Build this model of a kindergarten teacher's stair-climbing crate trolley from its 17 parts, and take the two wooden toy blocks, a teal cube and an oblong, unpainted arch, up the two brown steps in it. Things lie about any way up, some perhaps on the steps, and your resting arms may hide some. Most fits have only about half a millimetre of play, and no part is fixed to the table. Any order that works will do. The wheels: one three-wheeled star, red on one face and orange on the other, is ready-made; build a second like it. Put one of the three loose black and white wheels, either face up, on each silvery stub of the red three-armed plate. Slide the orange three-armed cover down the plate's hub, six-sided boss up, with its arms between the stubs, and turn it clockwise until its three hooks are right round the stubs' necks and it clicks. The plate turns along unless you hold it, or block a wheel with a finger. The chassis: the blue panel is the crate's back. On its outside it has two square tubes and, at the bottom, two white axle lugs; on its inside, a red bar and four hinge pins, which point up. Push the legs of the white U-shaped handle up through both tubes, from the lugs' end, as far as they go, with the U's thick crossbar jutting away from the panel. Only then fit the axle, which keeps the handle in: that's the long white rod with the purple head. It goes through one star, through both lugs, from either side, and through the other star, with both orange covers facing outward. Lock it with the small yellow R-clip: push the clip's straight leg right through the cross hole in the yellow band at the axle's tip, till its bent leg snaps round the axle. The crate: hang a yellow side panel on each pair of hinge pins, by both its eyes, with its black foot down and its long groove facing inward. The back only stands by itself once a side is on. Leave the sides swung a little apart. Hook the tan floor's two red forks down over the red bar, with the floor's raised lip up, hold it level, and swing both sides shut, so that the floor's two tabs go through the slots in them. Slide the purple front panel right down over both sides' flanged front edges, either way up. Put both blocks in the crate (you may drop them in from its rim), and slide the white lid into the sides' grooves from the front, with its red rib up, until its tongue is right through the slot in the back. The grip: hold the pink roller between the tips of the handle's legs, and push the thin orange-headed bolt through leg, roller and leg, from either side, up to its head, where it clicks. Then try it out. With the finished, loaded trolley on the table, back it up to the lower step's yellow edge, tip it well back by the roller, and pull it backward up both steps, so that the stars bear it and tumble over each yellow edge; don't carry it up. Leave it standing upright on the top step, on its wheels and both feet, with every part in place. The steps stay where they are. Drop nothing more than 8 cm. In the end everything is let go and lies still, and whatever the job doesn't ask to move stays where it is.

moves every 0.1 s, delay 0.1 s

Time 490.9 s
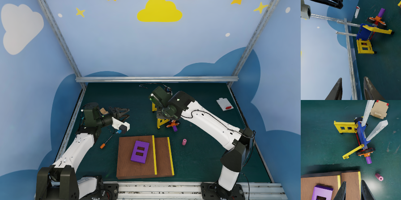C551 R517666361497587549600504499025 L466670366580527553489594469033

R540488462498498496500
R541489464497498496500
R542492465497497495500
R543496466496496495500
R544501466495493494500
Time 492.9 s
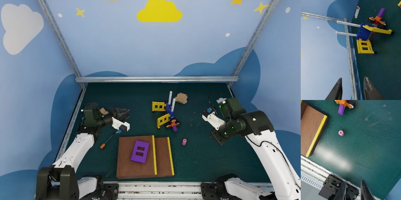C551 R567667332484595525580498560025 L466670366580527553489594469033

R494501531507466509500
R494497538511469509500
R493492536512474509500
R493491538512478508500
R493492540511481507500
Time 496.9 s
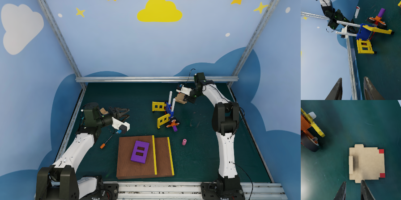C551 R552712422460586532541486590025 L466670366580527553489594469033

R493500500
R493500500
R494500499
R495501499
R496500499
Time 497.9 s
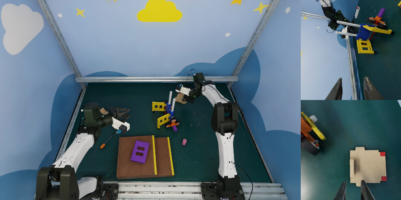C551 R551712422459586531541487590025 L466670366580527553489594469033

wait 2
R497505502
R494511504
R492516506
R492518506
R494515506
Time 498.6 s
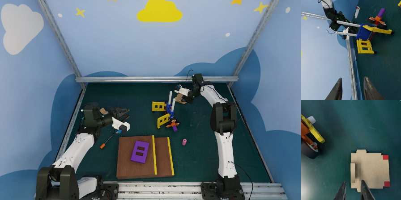C551 R548716423458585530540488591025 L466670366580527553489594469033

R496510506
R498506507
R498505507
R499505505
R498506504
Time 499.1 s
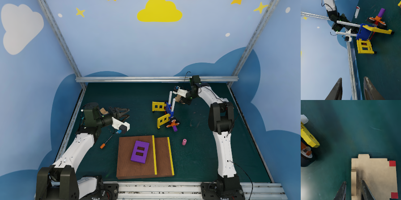C551 R547719425458585531540487591025 L466670366580527553489594469033

R498508504
R498508504
R499506503
R501503502
R502500502
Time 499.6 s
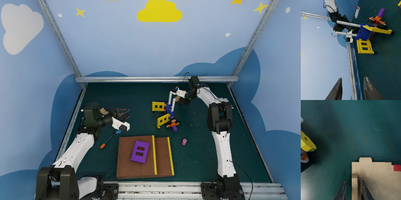C551 R546722425457585530540488591025 L466670366580527553489594469033

R502500502
R502500502
R502501501
R502501501
R502501501
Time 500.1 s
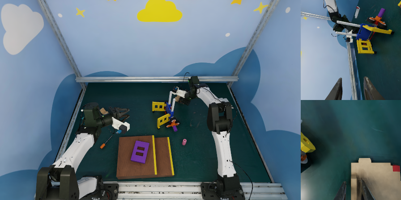C551 R546721426458585531540487591025 L466670366580527553489594469033

hold
hold
hold
R500500500500500500486
R500500500500500500486
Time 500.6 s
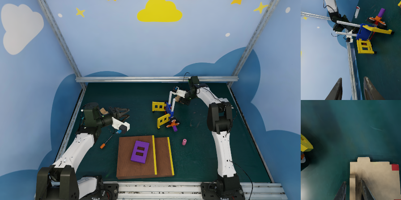C551 R546722426459585531541486590022 L466670366580527553489594469033

R500500500500500500493
hold
hold
hold
R499499500500500500488
R499499500500500501488
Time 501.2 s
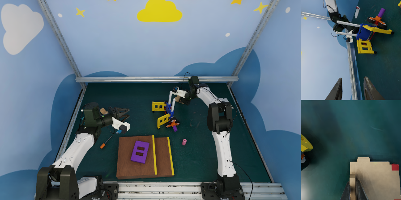C551 R546722426459585532541486590008 L466670366580527553489594469033

R499493500500500501493
R499486500500500501493
R499479499500500501492
R500475497
R500482495
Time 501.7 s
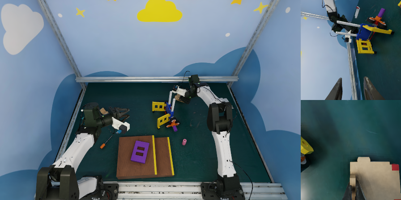C551 R546718427458585533541485590008 L466670366580527553489594469033

R500486495
R500490495
R500491495
R500491496
R500491497
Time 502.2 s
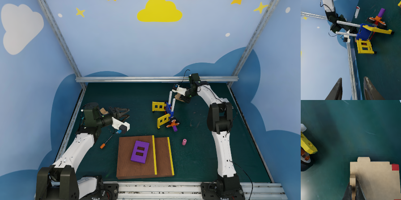C551 R546717427459585532541486590008 L466670366580527553489594469033

R500491497
R499491498
R499491500
R499491500
R499491500
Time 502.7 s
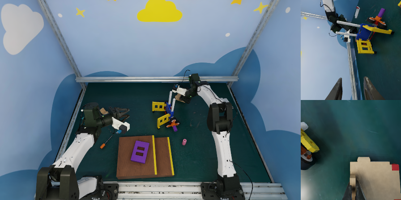C551 R546717426459586530541488590008 L466670366580527553489594469033

R499491501
R499493500
R499497500
hold
R500503499
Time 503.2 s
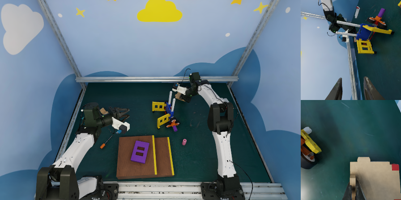C551 R546714426458585532541486590008 L466670366580527553489594469033

R500503499
R500503499
R501503499
R501503499
R501503499
R501503500
R501503500
R503488498 L489499505500496500500
R506474496 L479498509499492500500
R505471497 L479498509499492500500
R507458495 L474496509499490500500
R511453490503500500492 L470494510500489500500
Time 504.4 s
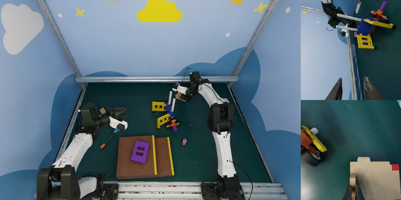C551 R546710424458586530541489591008 L461670368577527558491594468033

R513453487 L467493511500488500500
R516453483 L465490510500488500500
R517460478 L464488508500488500500
R517468474 L462488508500487500500
R517472471 L464489505501488500500
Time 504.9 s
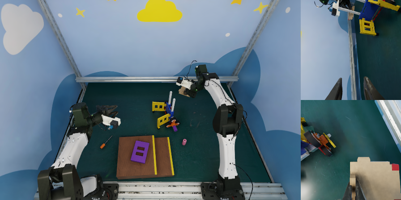C551 R550691418458584533542486589008 L447669373567527570497594467033

R518473469 L467490503500489500500
R518472467 L468489503500489500500
R517472467 L479490502501492500500
R516474465 L489492501501496500500
R516477464 L496494500
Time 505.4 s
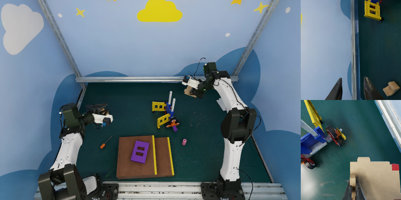C551 R556679405458584533543486589008 L437667374559527576500594466033

R515480463 L496495500
R514483462 L496494500
R513485461 L496495500
R511487460 L498494500
R510489459 L499495500
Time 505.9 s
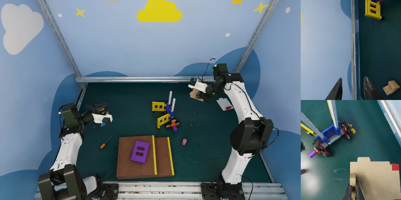C551 R560669390458584534542486589008 L437666374558527577501594467033

R509491458498499499492 L499497500
R506494457497499499492
R503496457497499499492
R502499457496499498492
R501502456496499498492
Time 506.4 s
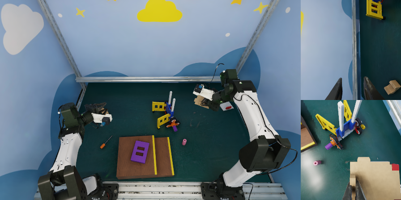C551 R562664374458584534543486589008 L437666374558527577501594467033

R499504456496499498492
R499507456495500497492
R496509457495500497492
R495511458494502496492
R497514459493503495492
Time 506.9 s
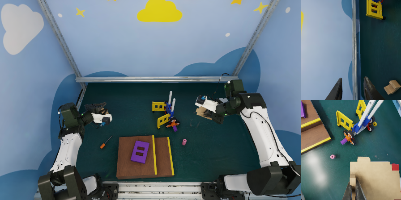C551 R560663355457584532541486590008 L437666374558527577501594467033

R496516460493505494492
R495518461493506493492
R494519462493507493492
R488517467494509492492
R483515472495512492492
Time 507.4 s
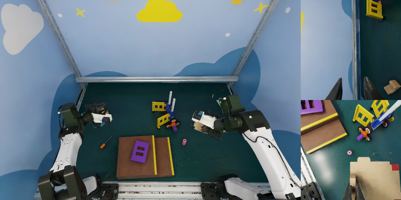C551 R553666335460587529541489590008 L436666374558527577501594467033

R480514478496515492492
R476508493499518494492
R472501507502519496493
R466496517504519498492
R462492526506518500492
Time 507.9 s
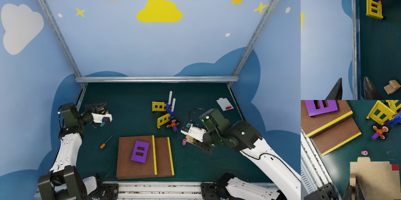C551 R541669324467591527547491588008 L436666374557527577501594467033

R458486532508516502492
R457485534509514503492
R455485535509511504492
R454488535509509504492
R454491534508508503492
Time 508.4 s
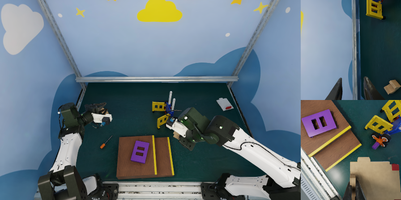C551 R525667331469590531556490583008 L436666374557527577501594467033

R453494535508507503492
R452496536508506503492
R453497536508505503492
R453500537507505502492
R453502537507504502492
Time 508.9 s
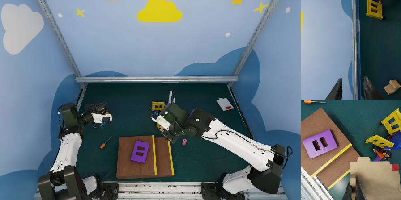C551 R510669339468589534559490580008 L436666374557527577501594467033

R454505537507504502492
R457509537507504502492
R458511538507503502492
R459511540507503502492
R459514541507503501492
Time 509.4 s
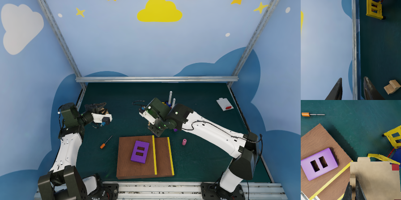C551 R495674349468588534560491580008 L436666374557527577501594467033

R461517541507503501492
R463520540507503501492
R466523539507503501492
R467525540507503501492
R468526541507502501492
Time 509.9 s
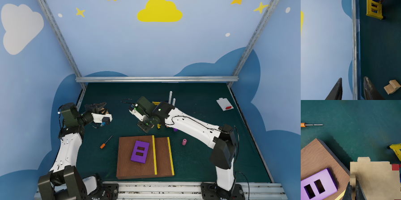C551 R483683358468588535560491580008 L436666374557527577501594467033

R470529541507502501492
R472531540507502501492
R473532539507502501492
R474535537507502501492
R476537536507501501492
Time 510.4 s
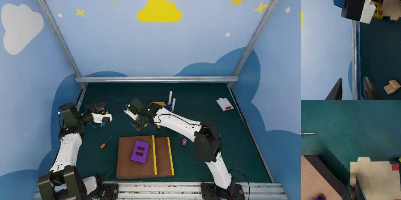C551 R474695366468588535561491579008 L436666374557527577501594467033

R479539534507501501492
R483538530507501501492
R486535527507501501492
R488531523507501501492
R492529520506501500492
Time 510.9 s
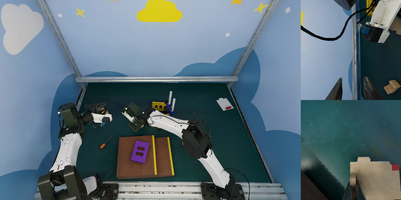C551 R469708371468587536561490579008 L436666374557527577501594467033

R496527518505501499492
R499529515504501498492
R500529514504501498492
R501529513504501498492
R501528513504501497492
